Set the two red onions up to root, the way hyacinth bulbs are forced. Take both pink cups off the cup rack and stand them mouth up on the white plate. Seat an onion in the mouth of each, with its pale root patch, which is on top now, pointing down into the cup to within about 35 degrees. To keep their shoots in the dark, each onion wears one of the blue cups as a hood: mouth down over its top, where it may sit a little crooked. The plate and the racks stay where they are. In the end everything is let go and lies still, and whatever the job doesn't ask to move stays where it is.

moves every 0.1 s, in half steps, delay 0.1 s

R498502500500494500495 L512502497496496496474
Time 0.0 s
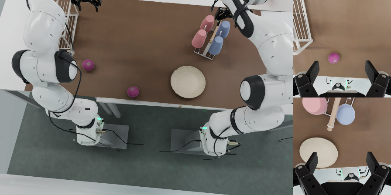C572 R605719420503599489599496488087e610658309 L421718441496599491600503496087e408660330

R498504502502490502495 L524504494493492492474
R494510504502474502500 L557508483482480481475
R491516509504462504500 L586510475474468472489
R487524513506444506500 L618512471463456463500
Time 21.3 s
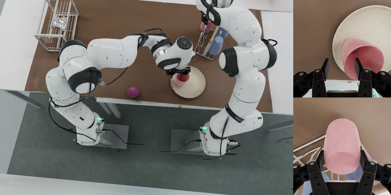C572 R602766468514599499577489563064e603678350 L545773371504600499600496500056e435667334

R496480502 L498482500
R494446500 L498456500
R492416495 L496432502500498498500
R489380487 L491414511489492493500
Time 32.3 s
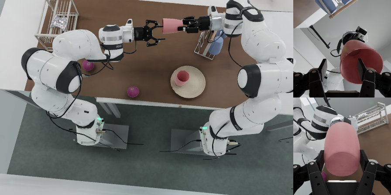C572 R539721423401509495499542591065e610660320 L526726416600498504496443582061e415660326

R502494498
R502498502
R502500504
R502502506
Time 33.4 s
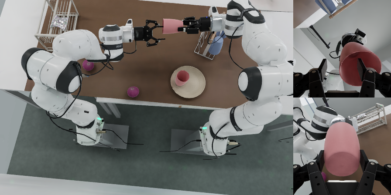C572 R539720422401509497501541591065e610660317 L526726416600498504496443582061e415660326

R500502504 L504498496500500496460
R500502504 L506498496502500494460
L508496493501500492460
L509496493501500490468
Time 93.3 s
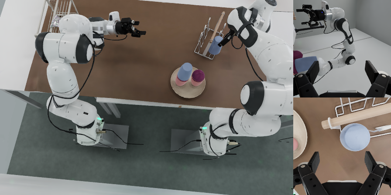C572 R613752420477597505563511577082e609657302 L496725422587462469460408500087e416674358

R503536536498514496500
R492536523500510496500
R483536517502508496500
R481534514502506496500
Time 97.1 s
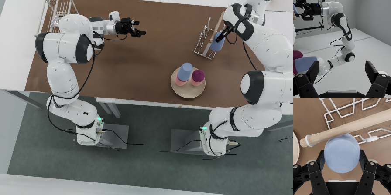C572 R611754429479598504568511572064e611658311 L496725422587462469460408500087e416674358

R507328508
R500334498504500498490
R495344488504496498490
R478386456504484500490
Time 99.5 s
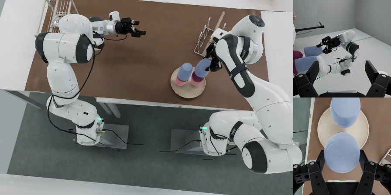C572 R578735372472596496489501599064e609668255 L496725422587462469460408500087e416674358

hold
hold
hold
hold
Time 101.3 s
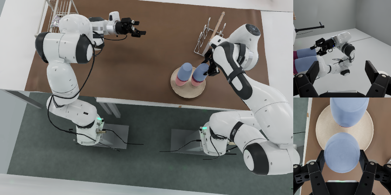C572 R579745370471596496490501600064e610668254 L496725422587462469460408500087e416674358

R495508510
R495508510
R495506508
R497504508
R496500506
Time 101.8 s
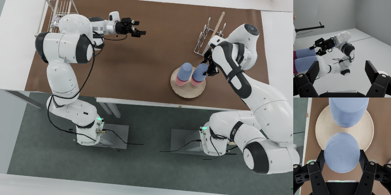C572 R578746371471596496490502599064e610667255 L496725422587462469460408500087e416674358

R498500504
hold
hold
R502498498
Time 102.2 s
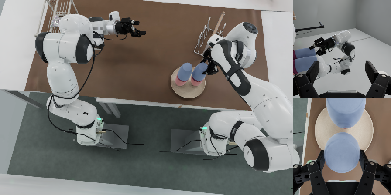C572 R578747372471596494490503599064e609666257 L496725422587462469460408500087e416674358

R502498496
R504498496
R504498496
R504498496
R504498496
R504498496
R504498496500500500519
R504496496500500500519
R504496496500500500519
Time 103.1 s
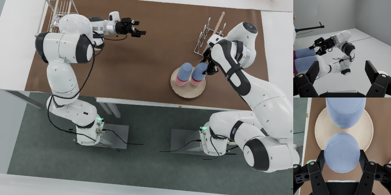C572 R577747372471596494489503599067e609666257 L496725422587462469460408500087e416674358

R504496498500500500512
R506488498
R508478499
R516450501
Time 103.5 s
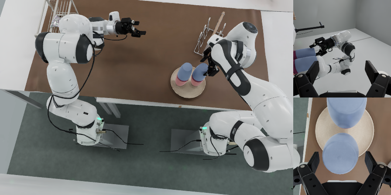C572 R578746372471596494489503599083e609666257 L496725422587462469460408500087e416674358

R524424504
R550404504
R575392504
R598404502
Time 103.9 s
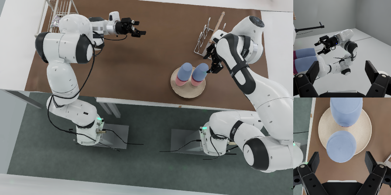C572 R579739372470595493489504599083e609666257 L496725422587462469460408500087e416674358

R613420503
R598446502
R578466500
R546484500
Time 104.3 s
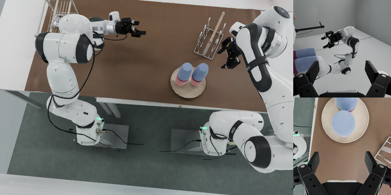C572 R594725372470595494490503599083e610666257 L496725422587462469460408500087e416674358

R524496502
R512500503
R510502501
R510502501
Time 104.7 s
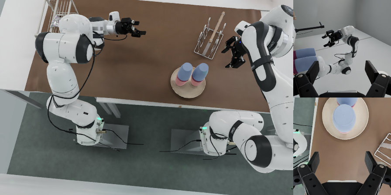C572 R598723372469595495490502599083e611666257 L496725422587462469460408500087e416674358

R510502503
R508502503
R504500504
hold
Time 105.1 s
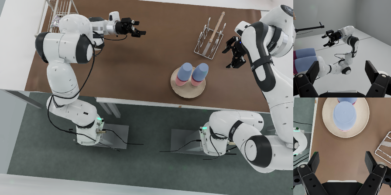C572 R600723372471596495490503599083e611666257 L496725422587462469460408500087e416674358

hold
hold
hold
hold
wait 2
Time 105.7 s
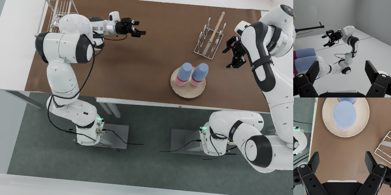C572 R600723372471596495489502599083e611666257 L496725422587462469460408500087e416674358

hold
hold
hold
hold
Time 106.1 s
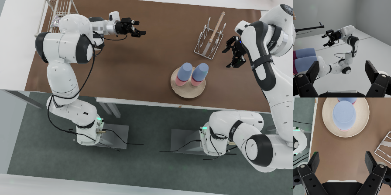C572 R600723372471596494489503599083e611666257 L496725422587462469460408500087e416674358

hold
hold
hold
hold
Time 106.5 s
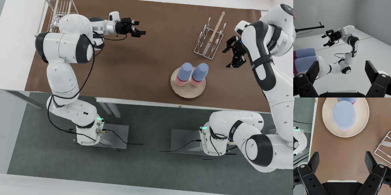C572 R600723373471596494489503599083e611666258 L496725422587462469460408500087e416674358

hold
hold
hold
hold
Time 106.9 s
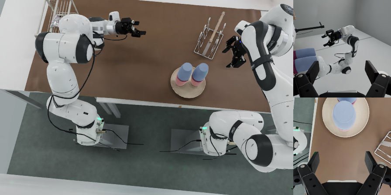C572 R600723373471596494489503599083e611666258 L496725422587462469460408500087e416674358

hold
hold
hold
hold
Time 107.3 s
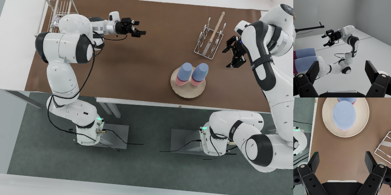C572 R600723373471596494489503599083e611666258 L496725422587462469460408500087e416674358

done
